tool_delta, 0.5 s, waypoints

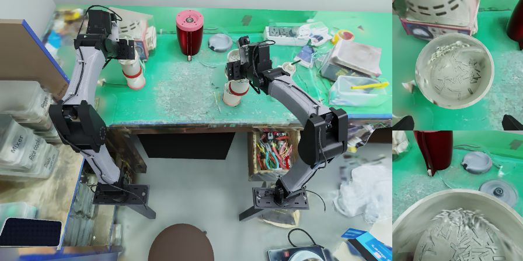R 173 668 640, -24 57 78, 96 0 30, 83. L -286 621 665, -1 72 69, 100 1 0, 92. Camera 892, 1 89 46, 100 -1 0

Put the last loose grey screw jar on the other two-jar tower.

R491508496501501499498 L503498457500502499501
